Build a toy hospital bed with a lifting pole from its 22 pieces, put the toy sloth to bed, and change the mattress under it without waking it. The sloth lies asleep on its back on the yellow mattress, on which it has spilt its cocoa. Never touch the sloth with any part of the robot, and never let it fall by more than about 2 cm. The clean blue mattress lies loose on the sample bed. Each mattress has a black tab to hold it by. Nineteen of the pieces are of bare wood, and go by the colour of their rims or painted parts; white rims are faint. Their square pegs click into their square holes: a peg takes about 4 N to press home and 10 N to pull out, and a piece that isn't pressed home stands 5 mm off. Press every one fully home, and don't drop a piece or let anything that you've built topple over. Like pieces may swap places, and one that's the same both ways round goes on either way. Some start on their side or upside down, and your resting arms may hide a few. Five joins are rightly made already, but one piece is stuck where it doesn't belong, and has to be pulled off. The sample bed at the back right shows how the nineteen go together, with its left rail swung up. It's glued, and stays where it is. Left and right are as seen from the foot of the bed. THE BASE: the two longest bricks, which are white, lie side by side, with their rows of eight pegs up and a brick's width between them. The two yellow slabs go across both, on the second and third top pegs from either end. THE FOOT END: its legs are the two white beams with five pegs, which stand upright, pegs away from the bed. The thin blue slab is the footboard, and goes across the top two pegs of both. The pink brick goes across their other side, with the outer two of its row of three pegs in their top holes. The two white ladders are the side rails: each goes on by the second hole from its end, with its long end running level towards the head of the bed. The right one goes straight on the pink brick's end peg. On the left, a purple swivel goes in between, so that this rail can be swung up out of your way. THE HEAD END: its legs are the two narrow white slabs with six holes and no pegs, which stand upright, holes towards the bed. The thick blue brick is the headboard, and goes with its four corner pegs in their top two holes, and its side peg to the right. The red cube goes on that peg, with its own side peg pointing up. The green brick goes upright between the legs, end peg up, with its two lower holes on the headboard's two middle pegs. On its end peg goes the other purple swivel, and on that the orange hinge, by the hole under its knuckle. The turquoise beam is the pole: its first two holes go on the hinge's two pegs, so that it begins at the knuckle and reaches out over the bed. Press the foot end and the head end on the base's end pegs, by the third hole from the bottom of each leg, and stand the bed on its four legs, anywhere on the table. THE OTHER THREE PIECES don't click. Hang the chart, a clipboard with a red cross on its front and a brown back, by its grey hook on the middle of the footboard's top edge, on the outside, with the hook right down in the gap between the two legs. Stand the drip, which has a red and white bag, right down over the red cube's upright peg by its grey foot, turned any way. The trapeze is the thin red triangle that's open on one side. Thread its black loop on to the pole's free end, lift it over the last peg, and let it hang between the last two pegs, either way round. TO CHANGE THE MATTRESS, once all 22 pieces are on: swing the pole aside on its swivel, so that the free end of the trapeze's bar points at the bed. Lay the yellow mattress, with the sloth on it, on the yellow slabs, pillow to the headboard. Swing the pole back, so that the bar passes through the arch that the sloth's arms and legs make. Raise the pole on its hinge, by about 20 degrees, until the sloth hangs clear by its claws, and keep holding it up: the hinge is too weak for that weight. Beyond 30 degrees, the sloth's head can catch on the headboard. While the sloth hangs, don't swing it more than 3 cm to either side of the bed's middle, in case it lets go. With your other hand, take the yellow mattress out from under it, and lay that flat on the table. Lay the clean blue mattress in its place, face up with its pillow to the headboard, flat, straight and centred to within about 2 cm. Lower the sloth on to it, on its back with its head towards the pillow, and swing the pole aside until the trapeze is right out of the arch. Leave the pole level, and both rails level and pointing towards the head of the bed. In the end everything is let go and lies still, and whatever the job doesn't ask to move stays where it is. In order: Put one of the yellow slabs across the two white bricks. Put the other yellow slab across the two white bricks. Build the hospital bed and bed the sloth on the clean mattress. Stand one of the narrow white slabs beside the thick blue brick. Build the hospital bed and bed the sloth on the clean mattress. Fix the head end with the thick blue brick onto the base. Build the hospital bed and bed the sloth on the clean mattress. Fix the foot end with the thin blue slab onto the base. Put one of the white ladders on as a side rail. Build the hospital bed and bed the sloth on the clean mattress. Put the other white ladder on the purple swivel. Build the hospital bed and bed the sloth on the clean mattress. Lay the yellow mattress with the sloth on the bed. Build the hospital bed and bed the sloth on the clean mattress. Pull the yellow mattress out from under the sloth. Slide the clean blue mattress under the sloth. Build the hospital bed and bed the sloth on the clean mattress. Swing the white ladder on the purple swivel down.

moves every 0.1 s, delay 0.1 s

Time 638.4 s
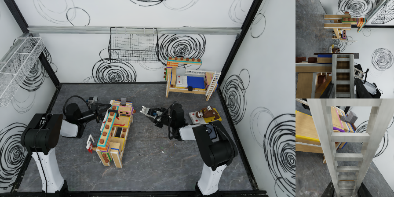C550 R502694388421528555534446577031 L454688392590500543500400501032

R492476486555482490490
R493477484554484490490
R494477483554485490490
R494480482550487491490
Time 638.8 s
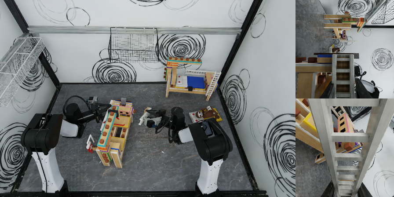C550 R499692386415515551515415551031 L454688392590500543500400501032

R495482482547488492490
R494486483540490494490
R493488483535492495490
R487488486526494497490
